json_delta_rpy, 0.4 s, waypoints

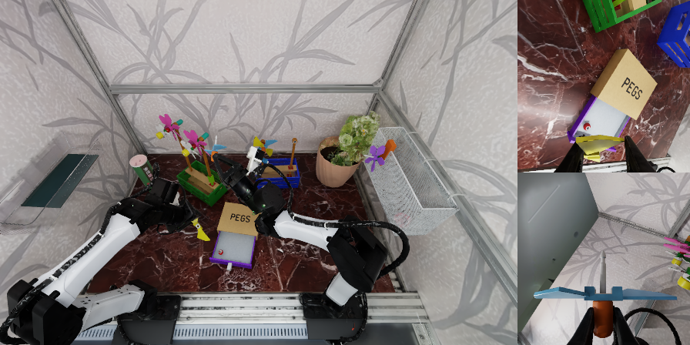R 300 57 426, 53 67 51, 51 23 -83, 17. L 248 168 182, 38 -35 -86, 41 -77 49, 34. Camera -134 -61 878, 65 0 -76, -1 -100 0

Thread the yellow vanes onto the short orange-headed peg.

{"right": {"rotation": {"roll": 0.1, "pitch": 0.1, "yaw": 0.1}, "grip": 0.00}, "left": {"position": {"x": 51.2, "y": -3.6, "z": 85.9}, "rotation": {"roll": 0.5, "pitch": -25.1, "yaw": 1.9}, "grip": 0.00}}
